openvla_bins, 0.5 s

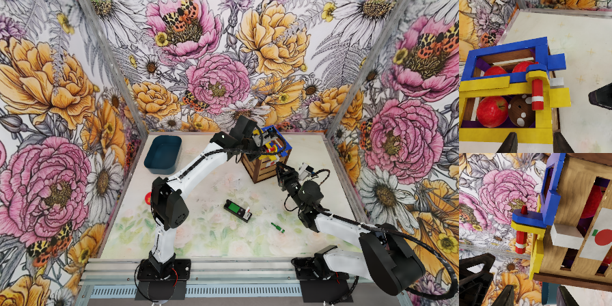R 208 58 825, -40 -71 58, 15 58 80, 37. L 134 -20 804, 63 6 77, 38 85 -38, 32. Camera 879, 1 -64 -77

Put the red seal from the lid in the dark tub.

128 127 127 129 128 128 100 141 130 141 128 128 128 85
